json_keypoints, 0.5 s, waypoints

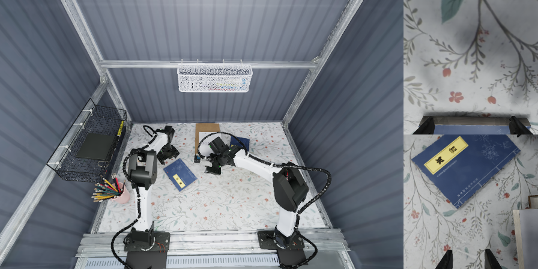R 316 27 107, 11 50 -86, 99 -9 7, 29. L 418 250 28, -2 2 -100, 61 -79 -3, 74. Camera -98 55 913, 63 -1 -78, -1 -100 0
{"right": {"points": [302.7, -33.1, 210.5, 291.7, 29.2, 105.7, 340.1, 24.5, 109.2]}, "left": {"points": [420.3, 247.3, 148.2, 446.9, 212.9, 26.9, 389.4, 287.3, 29.6]}}

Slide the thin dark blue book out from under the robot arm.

{"right": {"points": [302.7, -33.1, 210.6, 292.1, 29.1, 105.7, 339.7, 24.6, 109.2]}, "left": {"points": [410.9, 239.5, 132.3, 438.5, 203.7, 11.4, 380.0, 278.8, 13.3]}}
